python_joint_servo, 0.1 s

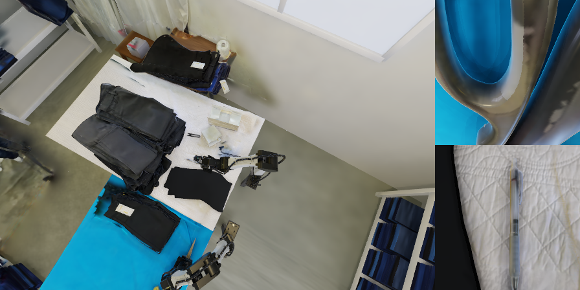R joints 23 84 45 -12 10 12, 354 -114 91, 64 8 -76, 13 -99 0, 31. L joints 56 111 63 -54 8 -34, 172 443 -5, 0 -25 -97, 100 1 0, 22. Camera 148 72 1364, 13 -26 -96, -89 -45 0
right.servo_j([0.397, 1.462, 0.779, -0.202, 0.174, 0.206])
right.gripper.move(0.031)
left.servo_j([0.977, 1.933, 1.101, -0.949, 0.145, -0.590])
left.gripper.move(0.022)

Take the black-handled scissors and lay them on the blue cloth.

right.servo_j([0.384, 1.525, 0.736, 0.037, 0.175, 0.186])
right.gripper.move(0.032)
left.servo_j([0.977, 1.933, 1.101, -0.949, 0.147, -0.590])
left.gripper.move(0.039)
